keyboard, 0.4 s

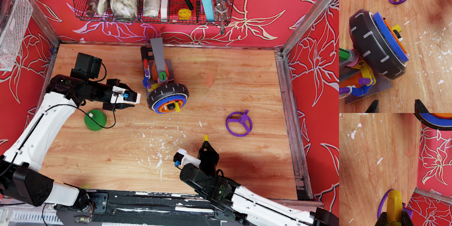R 132 784 188, 9 46 88, 8 -89 46, 17. L -134 669 325, 69 71 16, -15 35 -92, 37. Camera 890, -1 93 38, 100 1 0

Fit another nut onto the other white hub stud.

R> a39 r6 w22 i9 q8 l6 x17
